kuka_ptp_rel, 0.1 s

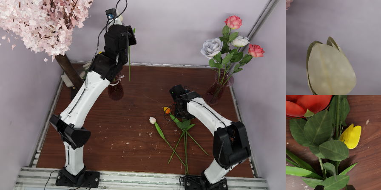R joints 24 100 73 -56 21 31, 329 -224 103, 23 -29 -93, -18 -95 25, 22. L joints -31 114 135 -25 -34 -17, 518 106 501, 100 6 -7, 8 -96 26, 2. Camera -91 4 959, 53 1 -85, 4 -100 1

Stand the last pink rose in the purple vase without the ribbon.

R: PTP_REL {A1 -0.85, A2 1.25, A3 -1.64, A4 2.65, A5 -0.33, A6 -1.04}
R: GRIP(21.9)
L: PTP_REL {A1 1.16, A2 -1.25, A3 -4.54, A4 5.65, A5 0.38, A6 3.98}
L: GRIP(0.0)
